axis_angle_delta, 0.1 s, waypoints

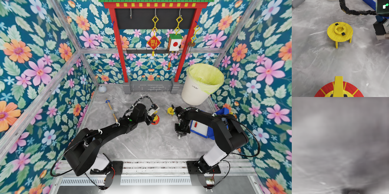R 199 -198 15, -29 6 -95, -19 -98 0, 15. L 307 -7 144, 44 -74 -50, -86 -51 0, 5. Camera -46 62 799, 62 0 -78, 0 -100 0

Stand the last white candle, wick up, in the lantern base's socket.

right position: -0.2 -0.2 0.8; rotation: -0.19 -0.16 0.97 0.3; gripper: 1.1
left position: 0.0 0.0 0.0; rotation: 0.09 0.01 -1.00 0.2; gripper: 0.0
